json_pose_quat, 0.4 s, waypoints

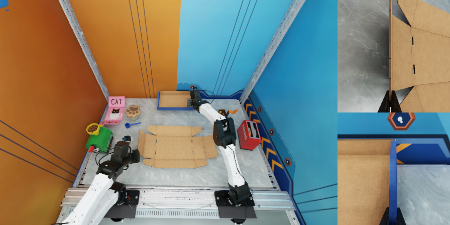R 649 -137 87, 77 -1 -63, -1 -100 0, 8. L 212 230 104, 62 -27 -74, 0 -94 35, 2. Camera -123 40 882, 64 1 -77, 1 -100 0
{"right": {"position": [0.649, -0.137, 0.087], "rotation": [0.003, 0.904, -0.004, 0.428], "gripper": 0.008}, "left": {"position": [0.212, 0.230, 0.104], "rotation": [0.168, 0.930, 0.059, 0.322], "gripper": 0.002}}

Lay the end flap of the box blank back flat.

{"right": {"position": [0.655, -0.136, 0.051], "rotation": [-0.003, 0.902, 0.000, 0.431], "gripper": 0.000}, "left": {"position": [0.202, 0.229, 0.097], "rotation": [0.172, 0.931, 0.051, 0.316], "gripper": 0.000}}
